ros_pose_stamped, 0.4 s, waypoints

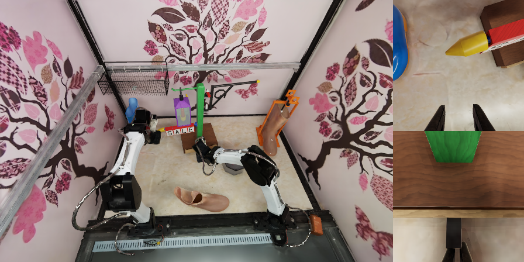R 392 18 29, 59 7 -80, 16 -99 4, 4. L 385 288 218, 47 -7 -88, -15 -99 0, 33. Camera -137 84 911, 64 -3 -77, -4 -100 0
right_pose: {position: {x: 0.3921, y: 0.0184, z: 0.0294}, orientation: {x: -0.946, y: -0.084, z: -0.313, w: 0.007}}
right_gripper: {position: 0.0043}
left_pose: {position: {x: 0.3847, y: 0.2881, z: 0.2183}, orientation: {x: 0.967, y: -0.072, z: 0.242, w: 0.018}}
left_gripper: {position: 0.0334}

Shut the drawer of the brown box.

right_pose: {position: {x: 0.4002, y: 0.0258, z: 0.0361}, orientation: {x: -0.943, y: -0.083, z: -0.321, w: 0.029}}
right_gripper: {position: 0.0037}
left_pose: {position: {x: 0.3847, y: 0.2881, z: 0.2184}, orientation: {x: 0.967, y: -0.072, z: 0.242, w: 0.018}}
left_gripper: {position: 0.0337}
